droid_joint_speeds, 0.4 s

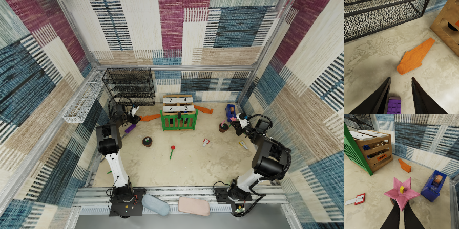R joints -30 94 50 7 -58 -36, 408 -376 145, 79 52 -34, 56 -83 4, 6. L joints 11 122 87 -17 29 31, 536 326 62, 60 -37 -71, -50 -86 3, 41. Camera -124 30 897, 64 1 -77, -1 -100 -2

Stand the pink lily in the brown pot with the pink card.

[0.10, 0.11, -0.02, 0.23, 0.08, 0.09, 1.00, 0.00, 0.00, 0.00, 0.00, 0.00, 0.00, 0.55]
